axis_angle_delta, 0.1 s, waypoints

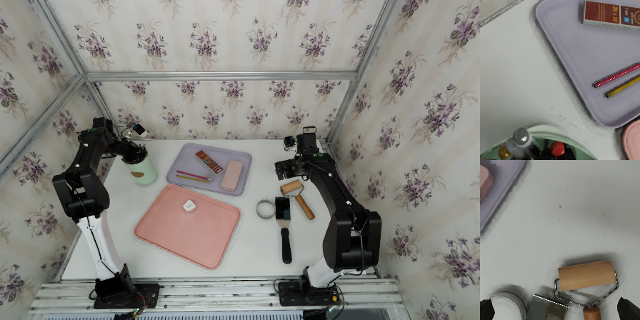R 404 -267 186, 55 14 -82, 25 -97 1, 84. L 524 346 152, 44 -48 -76, -68 -73 7, 5. Camera -138 -63 878, 65 -2 -76, -2 -100 1

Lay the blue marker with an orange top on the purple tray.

right position: 0.0 0.0 0.0; rotation: 0.90 0.40 -0.17 0.2; gripper: 8.5
left position: 0.0 0.0 2.0; rotation: -0.68 -0.72 0.08 4.9; gripper: 0.0
